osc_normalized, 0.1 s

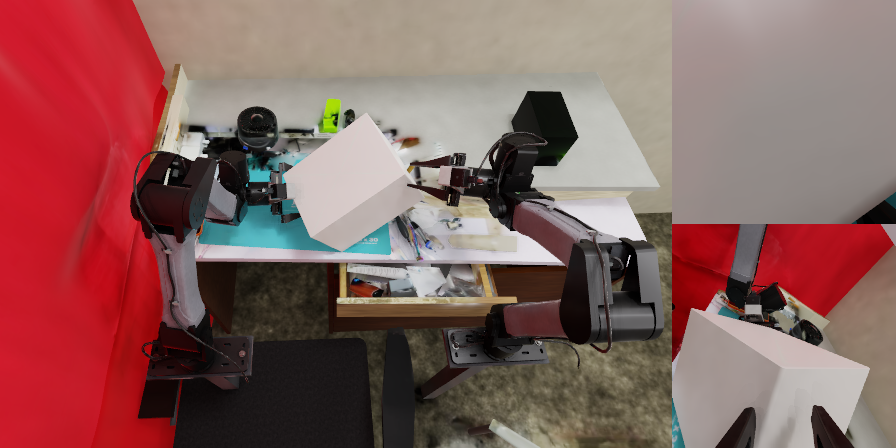R 288 -139 222, 24 97 -9, 79 -15 59, 38. L 359 82 67, 9 -99 -14, -86 0 -52, 92. Camera -191 45 861, 50 -3 -86, -4 -100 1

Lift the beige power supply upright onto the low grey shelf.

[0.000, 0.000, 0.000, 0.000, 0.000, 0.000, 0.19, -0.013, 0.014, 0.015, 0.004, 0.043, 0.001, -0.99]
